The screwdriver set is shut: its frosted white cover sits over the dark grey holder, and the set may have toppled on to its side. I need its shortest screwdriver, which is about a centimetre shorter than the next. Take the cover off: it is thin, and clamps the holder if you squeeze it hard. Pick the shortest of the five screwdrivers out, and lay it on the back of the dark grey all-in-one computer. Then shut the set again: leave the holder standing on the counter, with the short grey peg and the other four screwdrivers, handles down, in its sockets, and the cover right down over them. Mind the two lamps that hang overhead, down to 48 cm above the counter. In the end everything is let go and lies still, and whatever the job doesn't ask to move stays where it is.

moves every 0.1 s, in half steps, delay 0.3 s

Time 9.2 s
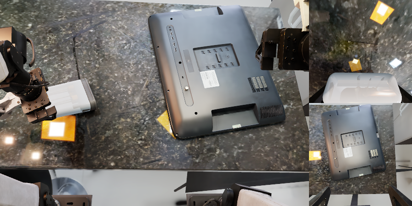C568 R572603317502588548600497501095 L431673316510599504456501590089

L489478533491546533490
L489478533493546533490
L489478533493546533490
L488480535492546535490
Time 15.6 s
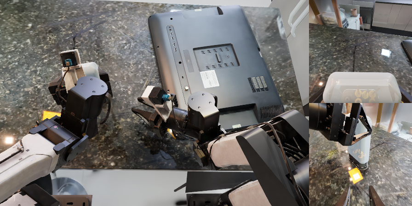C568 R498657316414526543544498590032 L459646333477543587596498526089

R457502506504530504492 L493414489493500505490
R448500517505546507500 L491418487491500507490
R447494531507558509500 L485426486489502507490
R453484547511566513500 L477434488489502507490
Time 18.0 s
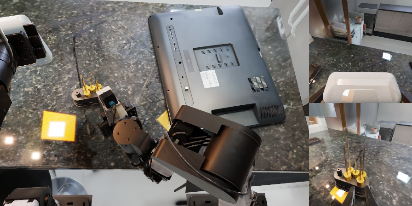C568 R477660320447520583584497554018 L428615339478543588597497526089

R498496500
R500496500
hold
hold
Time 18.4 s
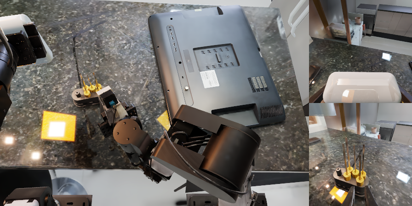C568 R477661320448520583584497554018 L429614339478542588597497525089

hold
hold
hold
hold
R498500504
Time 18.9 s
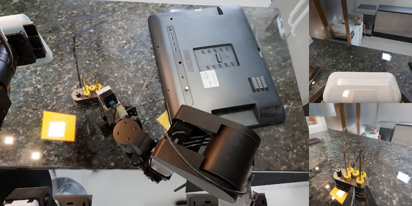C568 R477660320447520583584498554018 L429614339478542588597497525089

R495500508
R490502517
R485504525
R483508526
R479510524
R478514520499496494500
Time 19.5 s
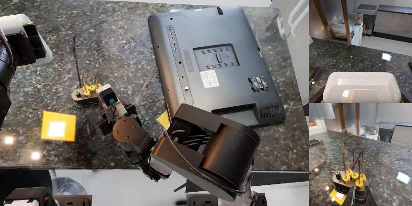C568 R476659322448518584585498553018 L429614339478542588597497525089

R478520518499494492500
R482522514497494492500
R485522511497494492500
R490516503497494492500
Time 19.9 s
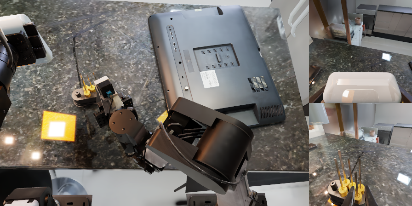C568 R474659327449516585586500552018 L429614339478542588597497525089

R490516499499494492500
R494516497497494492500
R494514497499496492500
R494512497499496492500
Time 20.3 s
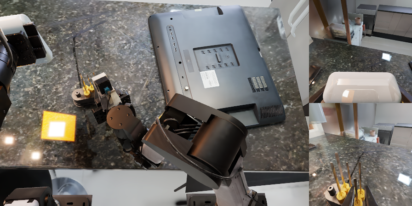C568 R472660329449516584586500552018 L429614339478542588597497525089

R494512497499496492500
R494512495499496494500
R496510496499496494500
R498508498
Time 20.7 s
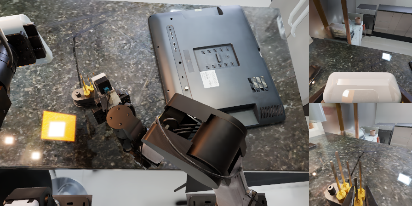C568 R472660329449517584585499552018 L429614339478542588597497525089

hold
hold
hold
hold
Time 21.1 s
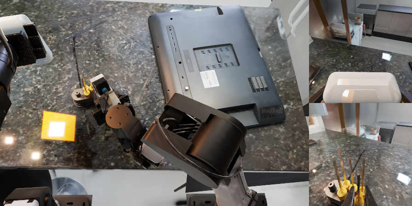C568 R472662329448519583584497554018 L429614339478542588597497525089

R500498500500502502482
R500498500500502502482
R500498500500502502495
hold
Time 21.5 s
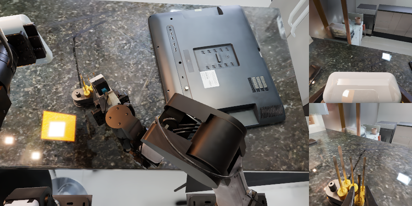C568 R471662329447520583584497554012 L429614339478542588597497525089

hold
hold
R502492502
R502486502
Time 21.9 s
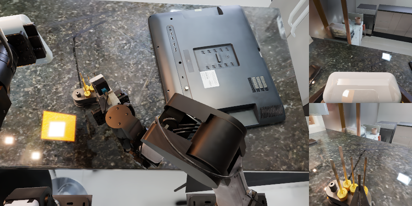C568 R471662329447520583584497554002 L429614339478542588597497525089

R502474502
R502464500
R502446500
R502430500
R502424500
R502424502
R507436495
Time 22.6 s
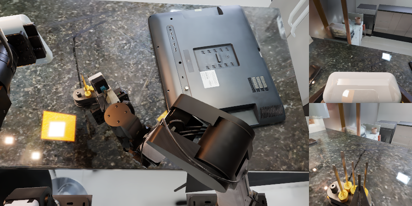C568 R471659329448521583584496554002 L429614339478542588597497525089

R511444487
R516460480
R518474478
R519488474
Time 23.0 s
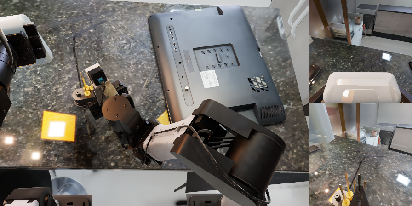C568 R471649329447519583584497554002 L429614339478542588597497525089

R519496474
R519492474
R517486476
R516484478
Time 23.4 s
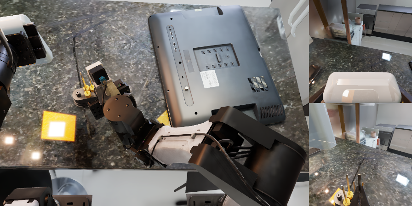C568 R473645327448519583584497554002 L429614339478542588597497525089

R512486483
R509488487
R507490489
R507490489
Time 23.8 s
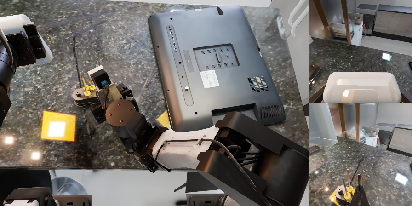C568 R475645324448520583584496554002 L429614339478542588597497525089

R507490489
R507490493
R502494496
hold
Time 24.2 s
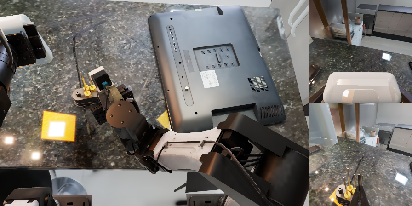C568 R475645324448520583584496553002 L429614339478542588597497525089

hold
hold
R520504502493496491498
R538506506488492483498
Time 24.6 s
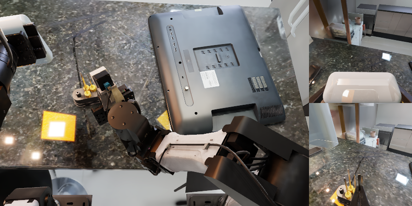C568 R476643323448519583585497553002 L429614339478542588597497525089

R571510511477484469498
R595518518468480457498
R607536511460472444498
R606554501452466437498
R599558494446460434498
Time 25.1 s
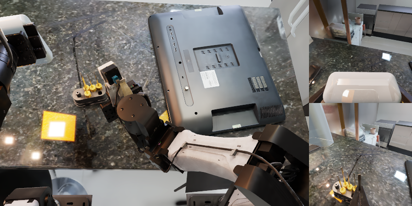C568 R483640325448526582584496554002 L429614339478542588597497525089

R600556488444458436498
R603552480444458438498
R605548475444456440498
R607550475442456440498
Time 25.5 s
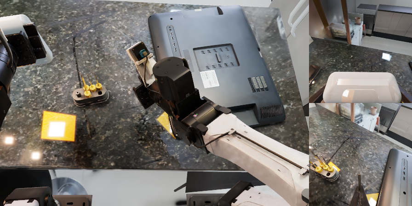C568 R503641332454553571578486561002 L429614339478542588597497525089

R609552475440456442498
R613548473441458444498
R616540472441458446498
R617532472443460446498
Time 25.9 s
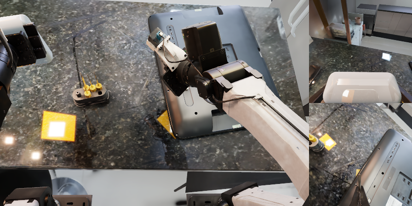C568 R520644336467579551566481573002 L429614339478542588597497525089

R621528474443462444498
R619532474441464444498
R617536474441466444498
R593548471452472459498
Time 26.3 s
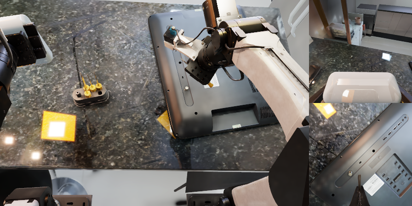C568 R536647339485595527550484585002 L429614339478542588597497525089

R572556469463478472498
R543558470473486485498
R525564474481490494498
R512566479484492498498
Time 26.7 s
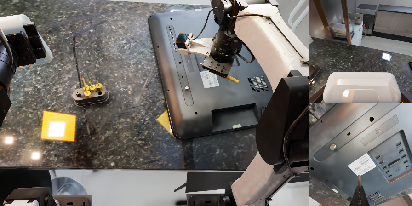C568 R550653342507599508537490593002 L429614339478542588597497525089

R509564487488494501498
R507552493490496501498
R507544493490496501498
R505532490490496501498
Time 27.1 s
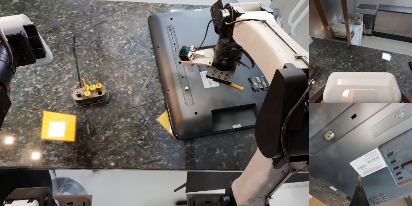C568 R553661339512599502533495594002 L429614339478542588597497525089

R505526488488496501498
R505520486488498501498
R506520484488498501498
R506518483488498501498
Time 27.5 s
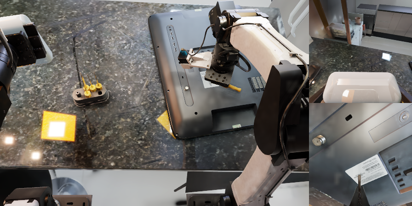C568 R554664340512599503532493594002 L429614338478542588597497525089

R506518483486498501498
R506518483488498503498
R504512484490498501498
R499502488494498501498
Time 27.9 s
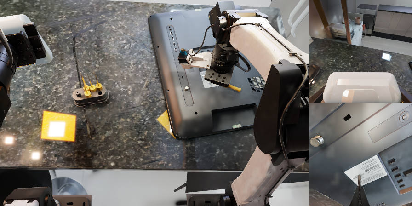C568 R554665340512599503532493595002 L429614338478542588597497525089

R495498491
R497500494
R496500498
hold
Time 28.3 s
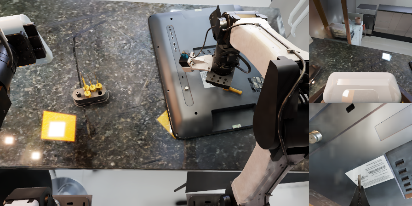C568 R555667339513599499531497595002 L429614338478542588597497525089

hold
hold
hold
R500498502500500500524
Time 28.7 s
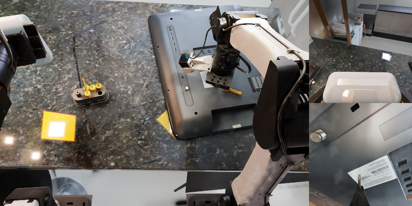C568 R555667338512599498531498595002 L429614338478542588597497525089

R500498502500500500524
R500498502500500500517
hold
hold
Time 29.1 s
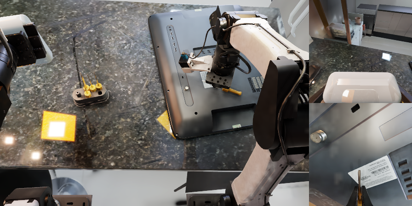C568 R555667338512599498531498595016 L429614338478542588597497525089

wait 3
R500488504
R500478502
R498462502 L514500499500500502490
R494450499 L528500497499500506490
R467444509506498519500 L555500494497498510490
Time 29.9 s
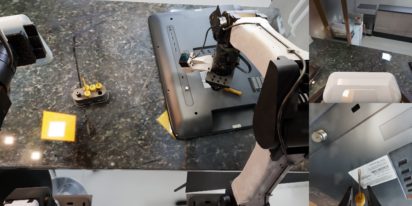C568 R554667338512599498531498595025 L429614338478542588597497525089

R440444514510496535500 L569502489497496514490
R413448521513494552506 L574506485494494517490
R395444527518492560506 L566504483494488519490
R384440532522492565507 L562504484494484519490
